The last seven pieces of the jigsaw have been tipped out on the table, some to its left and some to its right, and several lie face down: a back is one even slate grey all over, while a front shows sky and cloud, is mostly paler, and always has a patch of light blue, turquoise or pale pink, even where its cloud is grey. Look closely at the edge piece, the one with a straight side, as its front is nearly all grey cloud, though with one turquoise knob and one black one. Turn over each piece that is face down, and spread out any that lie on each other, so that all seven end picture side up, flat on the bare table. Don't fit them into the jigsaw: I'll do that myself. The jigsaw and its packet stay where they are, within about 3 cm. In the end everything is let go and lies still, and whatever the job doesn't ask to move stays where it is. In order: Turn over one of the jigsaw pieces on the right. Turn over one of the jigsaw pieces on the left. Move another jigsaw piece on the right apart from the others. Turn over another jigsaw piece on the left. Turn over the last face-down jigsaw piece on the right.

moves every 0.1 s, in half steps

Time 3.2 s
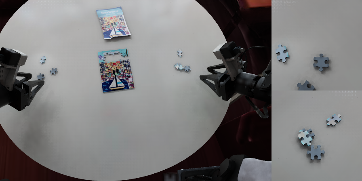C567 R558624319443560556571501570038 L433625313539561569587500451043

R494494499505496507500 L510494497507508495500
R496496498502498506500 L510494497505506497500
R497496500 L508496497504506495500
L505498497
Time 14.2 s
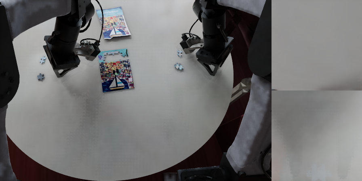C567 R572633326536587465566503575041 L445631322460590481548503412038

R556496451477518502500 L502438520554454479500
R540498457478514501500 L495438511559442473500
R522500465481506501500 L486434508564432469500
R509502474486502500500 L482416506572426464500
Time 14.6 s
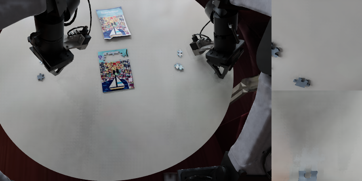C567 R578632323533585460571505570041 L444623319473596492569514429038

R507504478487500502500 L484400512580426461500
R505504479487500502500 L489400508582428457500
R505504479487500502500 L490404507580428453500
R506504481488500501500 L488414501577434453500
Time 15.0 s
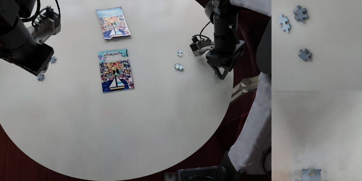C567 R578632322533584458571507570041 L440609313488598516591517462038

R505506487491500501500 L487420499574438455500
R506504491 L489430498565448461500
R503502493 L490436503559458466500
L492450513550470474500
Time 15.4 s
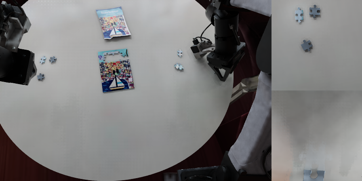C567 R578633320532583455572509569041 L438603307497594534599508487038

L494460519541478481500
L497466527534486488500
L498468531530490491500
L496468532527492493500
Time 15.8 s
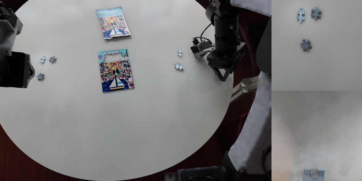C567 R578633320532583455571510569041 L438602305499592539600504494038

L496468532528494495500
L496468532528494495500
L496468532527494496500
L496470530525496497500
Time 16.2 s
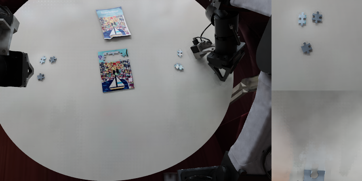C567 R578633320532583455571510569041 L437600306500590544600502496038

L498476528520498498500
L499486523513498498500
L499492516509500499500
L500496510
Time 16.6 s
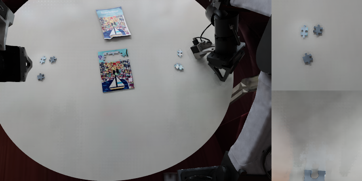C567 R578633320532583455571510569041 L437598309500587550600501497038

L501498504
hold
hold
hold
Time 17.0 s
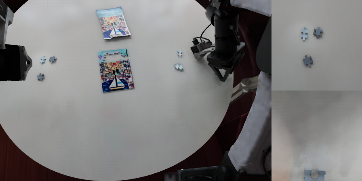C567 R578633320532583455571510569041 L437597309500586551600501498038

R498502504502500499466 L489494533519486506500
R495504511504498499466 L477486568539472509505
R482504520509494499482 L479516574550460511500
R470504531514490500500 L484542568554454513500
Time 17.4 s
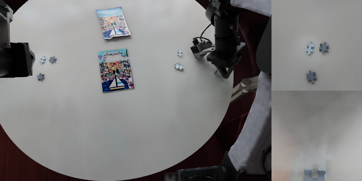C567 R578633320533583455571510570006 L436602315493579561600503507042

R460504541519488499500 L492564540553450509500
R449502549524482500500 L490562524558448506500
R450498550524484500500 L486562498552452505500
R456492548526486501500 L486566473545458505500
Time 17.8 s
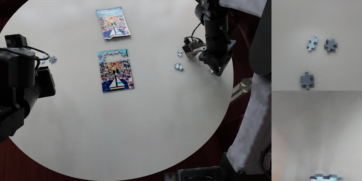C567 R572633323536584461566506575006 L437620311480568570597504524042

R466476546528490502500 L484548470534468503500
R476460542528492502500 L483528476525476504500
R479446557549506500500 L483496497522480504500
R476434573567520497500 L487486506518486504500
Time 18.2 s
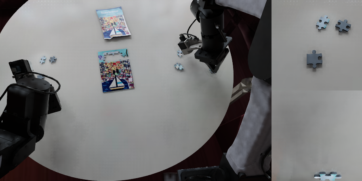C567 R569632325537587466564503577006 L437627306474563574595502531042

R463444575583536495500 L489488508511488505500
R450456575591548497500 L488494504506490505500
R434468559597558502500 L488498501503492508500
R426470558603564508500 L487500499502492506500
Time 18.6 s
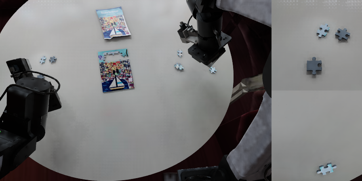C567 R563627327536593490577476559006 L436625307472559576594501534042

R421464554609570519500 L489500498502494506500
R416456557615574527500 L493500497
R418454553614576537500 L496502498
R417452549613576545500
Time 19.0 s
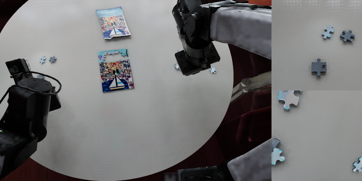C567 R552627323530594517592467522006 L435625307469558576593502536042

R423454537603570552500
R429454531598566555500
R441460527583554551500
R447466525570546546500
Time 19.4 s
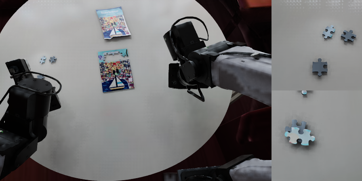C567 R544629316520591538598483490006 L435625307469558576593503536042

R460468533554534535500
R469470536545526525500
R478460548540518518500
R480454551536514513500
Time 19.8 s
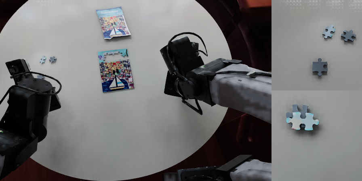C567 R542632313517589542597491479006 L435625307469558576593503536042

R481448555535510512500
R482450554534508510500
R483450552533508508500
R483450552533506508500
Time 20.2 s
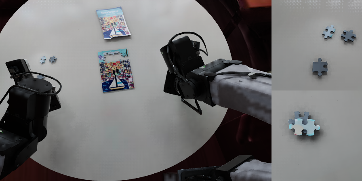C567 R542631314516588545597494477006 L435625307469558576593503536042

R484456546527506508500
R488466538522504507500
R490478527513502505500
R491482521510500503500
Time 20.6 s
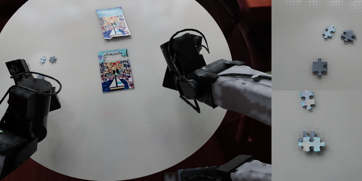C567 R541628318516584552597497475006 L435625307469558576593503536042

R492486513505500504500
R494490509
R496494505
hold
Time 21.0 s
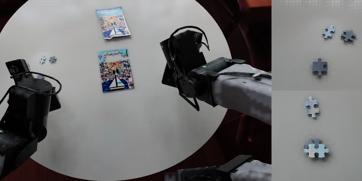C567 R540626320515582554597499474006 L435625307469558576593503536042

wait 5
R500502497
R500504497
R500504497
R499504496
R498504497
R498504497
R493496517508498504536 L506478523513502498500
R485488538517496507536 L511458546528504498500
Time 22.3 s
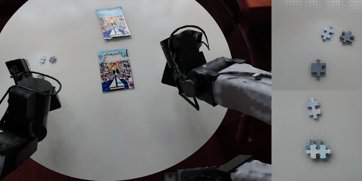C567 R540626320515582555597500475021 L435625307470557576593502536042

R488488553526496509520 L505460563533504501500
R492494562530496508500 L498470570532504504500
R508514553522498504500 L484492560523500508500
R522538538514500500500 L480506551518498512500
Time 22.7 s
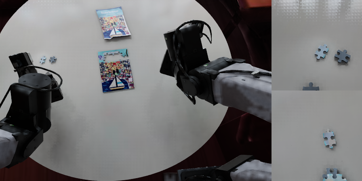C567 R538622329510574566597509476041 L435626315469550581594501535042

R524550517 L482510537511500509500
R519550506499500496500 L484512526509500509500
R513542501 L489500520508500504500
R508540497495498496500 L495500513505500504500
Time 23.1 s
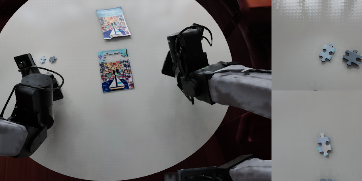C567 R540626331511573567597509475041 L433631317467548581593504535042

R510536493495498496500 L496496508
R510536490494498495500 L496498505501500502500
R512534489494500495500 L495500503
R512532489494500495500 L495500503
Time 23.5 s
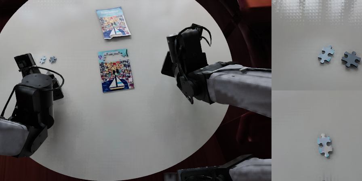C567 R540627331511573567597508476041 L433630318467547582594504535042

R512530489495500496500 L495500503
R512530489495500496500 L495500503
R512530489495500496500 L495500503
R510526490495500496500 L495500503
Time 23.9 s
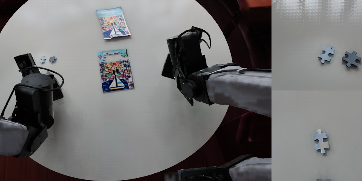C567 R541630330512574566597507475041 L433631318467548582593504535042

R507514495 L496498505
L498498504
L501496504
L501496504
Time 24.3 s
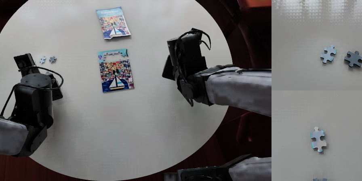C567 R541631330512574566597506476041 L432631318467548581593505535042

L502498503
L502498503
L501498504
L501496504
L501496504
L502496503
L501496502
L501496502
R501516494493500497495 L500512497494500502495
R503530490489500495495 L499528491491500504495
R503532490489500495495 L497534490488500504495
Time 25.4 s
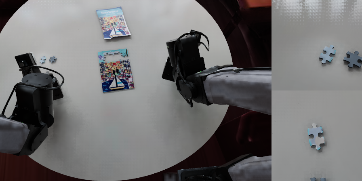C567 R542633330513575565597505475037 L432632318467548581593506535038

R503526490490500497495 L495534486488500504495
R501524487490500497495 L495524486490500503495
R501524487489498498495 L497522485488500504495
R500524483489498498495 L496522483488500504495
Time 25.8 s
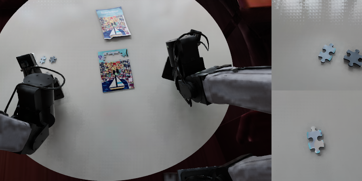C567 R542633330514574565597504475030 L432633319467548581593506535031

R500524483487498499495 L496524483488500504495
R500524483487498499495 L496524483488500504495
R500524483487498499495 L496522483488500504495
R497524482487498499495 L496522483488500504495
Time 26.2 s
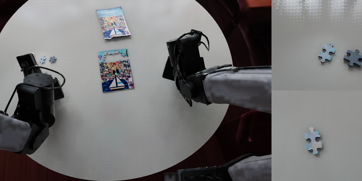C567 R543633331514574565597504474023 L432633319467548581593506535024

R497524482487498499495 L496522483488500504495
R497524482487498499495 L496522483490500503495
R494522482487498499495 L496520483490500503495
R494522482487498499495 L497520485490500503495
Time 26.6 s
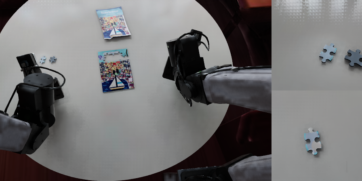C567 R543633331515574565597504474019 L432633319466548581593506535019

R496522481487498499495 L498518487491500501495
R497522482487498499495 L498518487491500501495
R494504487494498502508 L500498493498500501495
R493484493501498504500 L502480499506500498508
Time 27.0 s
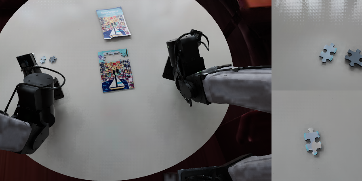C567 R543633331515574565597504474018 L432633319466548581593506535019

R490468500505498507500 L506460508512500496500
R487452506510498507500 L508442519518502494500
R486438512513498508500 L514436527519504489500
R484428519516500506500 L521428537521506485500
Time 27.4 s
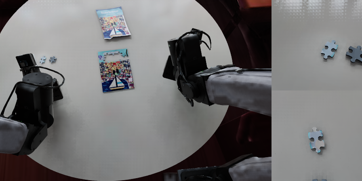C567 R542631330512574566597506476019 L432632318467551579594508534019

R473438507514496502500 L525436549515506480500
R463448499513492501500 L525444556507506475500
R456458487510490497500 L523454560497504468500
R457464477508488497500 L522460555487502460500
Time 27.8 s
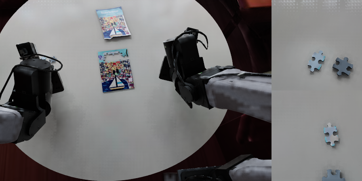C567 R537628328508574567598506482019 L434630323473559576595503532019

R467482467503490493500 L519462551475498454500
R478498462500492490500 L514462544467496450500
R493510466497496490500 L511466522458490444500
R501514474497500490500 L508474501448486441500
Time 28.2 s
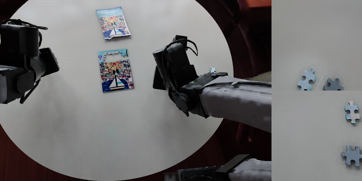C567 R532631322505576564599502490019 L434626330485577561593490536019

R506506491500504493500 L511488475436480437500
R504506495501504494500 L514500458428474436500
R503502498502504496500 L518500438421468433500
R503496500505504497500 L519490430418462433500
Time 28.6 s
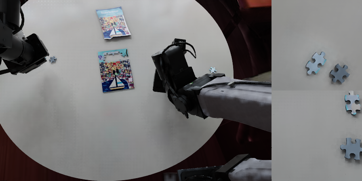C567 R532633321506578563599501490019 L433627327500594533584482551019

R501492502505504497500 L518474436420456436500
R501492502505504497500 L518466446424452438500
R501492502505504497500 L516468454432454445500
R501492502505504497500 L515472462439458452500
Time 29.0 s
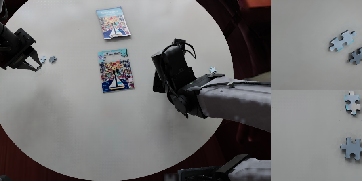C567 R532633321506578563599500490019 L431625321526596495564486576019

R501492502505504497500 L512490472449464463500
R504492502 L510504483458470471500
R504494502 L506520491469480480500
R501494502 L500532497479486491500
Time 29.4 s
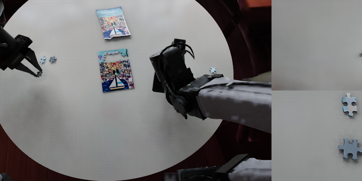C567 R533632321508576564599499488019 L431630317539589478554497584019

R501496502 L496530505489492498500
L493528510494494502500
L490514514500494503500
L492504516502494503500
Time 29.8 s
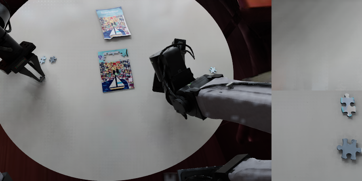C567 R533632321509576564599499488019 L431634316541587473553502585019

L490500517503494505500
L490500517503494505500
L490500517503494505500
L492500516503494505500
L493500515503496505500
